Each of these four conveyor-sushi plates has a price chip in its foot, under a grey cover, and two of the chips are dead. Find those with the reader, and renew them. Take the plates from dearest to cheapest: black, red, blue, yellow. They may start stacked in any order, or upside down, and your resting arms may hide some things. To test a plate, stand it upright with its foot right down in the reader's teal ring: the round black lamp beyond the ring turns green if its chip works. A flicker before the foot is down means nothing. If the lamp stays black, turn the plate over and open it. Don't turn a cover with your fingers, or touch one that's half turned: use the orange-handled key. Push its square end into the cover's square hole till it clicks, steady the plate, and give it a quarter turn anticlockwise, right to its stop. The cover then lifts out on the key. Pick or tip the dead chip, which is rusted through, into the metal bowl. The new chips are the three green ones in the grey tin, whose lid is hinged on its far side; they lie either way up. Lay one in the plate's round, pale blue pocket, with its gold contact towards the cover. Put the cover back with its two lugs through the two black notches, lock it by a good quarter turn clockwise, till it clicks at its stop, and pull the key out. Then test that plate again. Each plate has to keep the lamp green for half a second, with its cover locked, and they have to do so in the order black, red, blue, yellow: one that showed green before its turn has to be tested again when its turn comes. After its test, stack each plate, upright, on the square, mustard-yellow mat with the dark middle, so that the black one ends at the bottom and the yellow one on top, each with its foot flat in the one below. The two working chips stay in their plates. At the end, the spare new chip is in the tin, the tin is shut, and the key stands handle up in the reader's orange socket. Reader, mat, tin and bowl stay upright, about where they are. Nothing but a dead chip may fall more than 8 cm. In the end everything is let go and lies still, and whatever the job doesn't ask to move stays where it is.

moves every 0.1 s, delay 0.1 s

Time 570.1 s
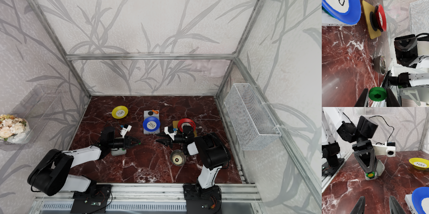C551 R489692341400503504505505600035 L467703338595528515530405487023

R497495497502498502500 L524471506494509480500
R497497498 L519475505495507483500
R498500499 L513480504499505487500
R499502500 L510482504500504489500
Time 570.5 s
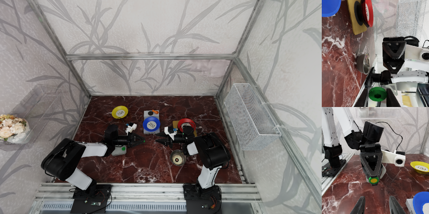C551 R488691340400501503503503600035 L474698339599513506513401499023

R499502501 L509484504501503490500
L510486504500503490500
L509488503500503491500
L509488503500503491500
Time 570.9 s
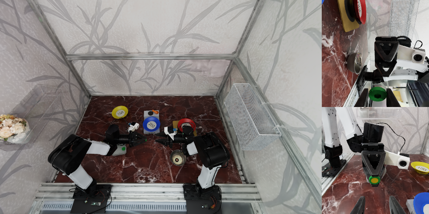C551 R488691340400501502502503600035 L476696339600507502507400504023

L508488503501503491500
L505490503502501493500
L502493502504500495500
L500493502505500496500
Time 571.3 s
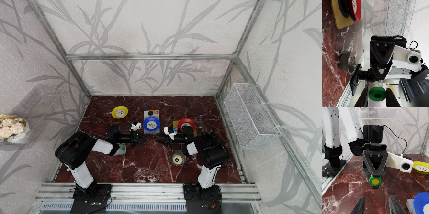C551 R488691340400501502502503600035 L478694339600502500502400507023

L500496502505500497500
L500498502505499498500
L500498503504499498500
L500498502503499499500
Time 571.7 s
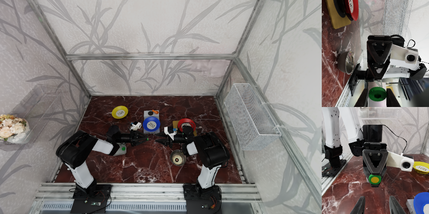C551 R488691340400501502502503600035 L478693339600500499500400505023

L500499502
L500499502
L500500502
hold
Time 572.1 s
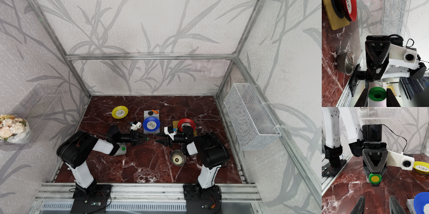C551 R488691340400501502502504600035 L479693339600499499499400503023

R494500499
R489500498
R487499499
R491499503
R493499505
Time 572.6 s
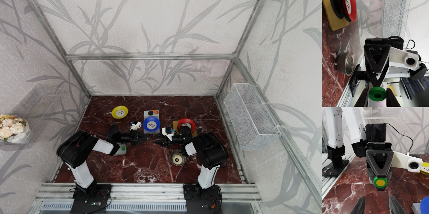C551 R484691338400501499499504600035 L479692339600499499499400503023

R493499505500503500500
R492499504
R492499504
R492499504
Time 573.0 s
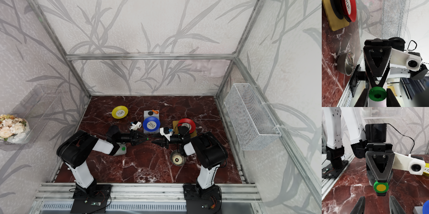C551 R482691338400501499500504600035 L479692339600499499499400503023

R494499505
R497499505
R499499505
R500500505
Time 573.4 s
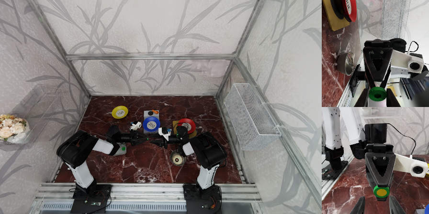C551 R480691338400501500500504600035 L479693339600500499500400503023

R500499504
R500499504
R500499503
R500499502
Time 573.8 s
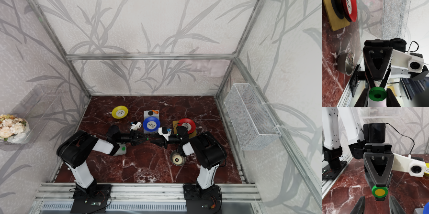C551 R480691339400501501501504600035 L479693339600500499500400503023

hold
hold
hold
hold
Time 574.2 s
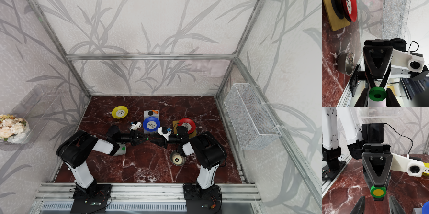C551 R480691340400501502502504600035 L479693339600500499500400503023

R497499500
R495499501
R492499501
R492500501
R492501501
R492502502
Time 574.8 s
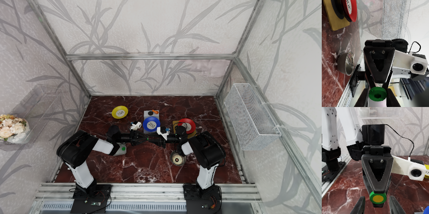C551 R478690340400501502502503600035 L479693339600500499500400503023

R495502502
R497502501
hold
R500502500
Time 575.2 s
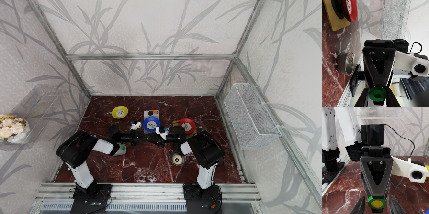C551 R477690340400501502502503600035 L479693339600500499500400503023

R500502500
R500502500
R500502499499500499495
R500502499499500499495
R500501499499500499492
R500500500500500500492
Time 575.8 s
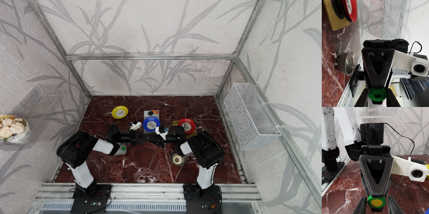C551 R476691340400502502502505600029 L479693339600500499500400503023

R500499499501500500492
R500498499501500500492
R500498499501500500492
R500498499501500500492
